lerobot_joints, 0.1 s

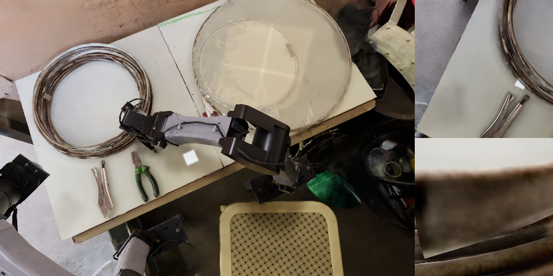R joints 48 116 77 -25 10 18, 330 96 15, 39 19 -90, 45 -89 1, 43. L joints 30 76 87 -74 3 4, 260 373 257, 41 18 -89, 42 -91 0, 80. Camera 70 10 796, 19 -9 -98, -42 -91 0
{"right_j1.pos": 47.9, "right_j2.pos": 116.5, "right_j3.pos": 76.8, "right_j4.pos": -25.4, "right_j5.pos": 10.2, "right_j6.pos": 18.4, "right_grip.pos": 47, "left_j1.pos": 29.7, "left_j2.pos": 75.9, "left_j3.pos": 87.5, "left_j4.pos": -74.3, "left_j5.pos": 3.1, "left_j6.pos": 4.2, "left_grip.pos": 87}

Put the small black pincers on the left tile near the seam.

{"right_j1.pos": 47.9, "right_j2.pos": 117.0, "right_j3.pos": 77.2, "right_j4.pos": -26.6, "right_j5.pos": 10.0, "right_j6.pos": 18.5, "right_grip.pos": 48, "left_j1.pos": 29.7, "left_j2.pos": 75.9, "left_j3.pos": 87.5, "left_j4.pos": -74.3, "left_j5.pos": 3.1, "left_j6.pos": 4.2, "left_grip.pos": 87}
